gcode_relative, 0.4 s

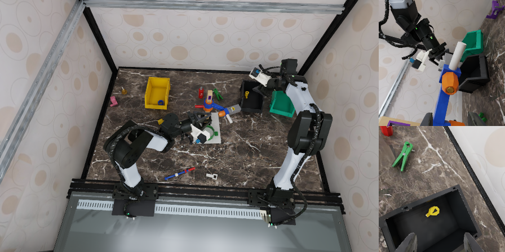R 517 -252 166, 53 44 -72, 82 -47 32, 48. L 304 -12 189, 41 -91 1, -25 -13 -96, 36. Camera -156 48 978, 46 3 -89, 5 -100 0

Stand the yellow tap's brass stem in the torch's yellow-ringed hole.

T1 G91 G1 X16.7 Y-2.6 Z-30.5 A-0.3 B8.0 C-2.9 S48.5
T2 G91 G1 X0.0 Y0.0 Z0.0 A0.0 B0.0 C0.0 S36.6
